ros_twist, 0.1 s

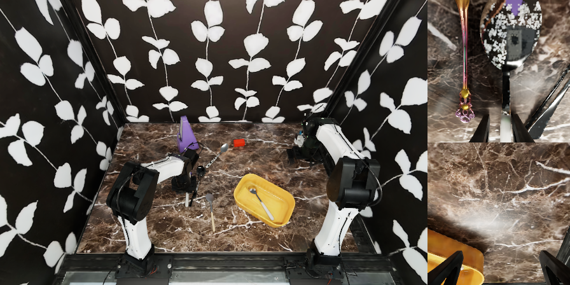R 380 -325 124, -1 0 -100, -2 -100 0, 92. L 295 182 15, 1 0 -100, 2 -100 0, 26. Camera -117 60 877, 63 0 -77, 0 -100 1

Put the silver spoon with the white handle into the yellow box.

right_twist: {linear: {x: 0.000, y: 0.000, z: 0.000}, angular: {x: 0.00, y: 0.00, z: 0.00}}
right_gripper: {position: 0.092}
left_twist: {linear: {x: 0.001, y: 0.002, z: 0.003}, angular: {x: 0.00, y: 0.00, z: 0.00}}
left_gripper: {position: 0.026}
